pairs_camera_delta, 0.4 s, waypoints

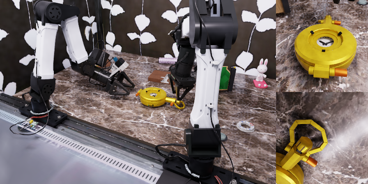R 147 7 919, -12 83 54, 27 55 -79, 46. L -36 -13 1034, 90 42 -9, -30 47 -83, 62. Camera 527, -1 -88 -48

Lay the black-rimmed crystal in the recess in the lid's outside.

R: position x=+82 y=+60 z=-88 rotation rx=-4.4 ry=+27.3 rz=+10.7 grip=-1 | L: grip=+1
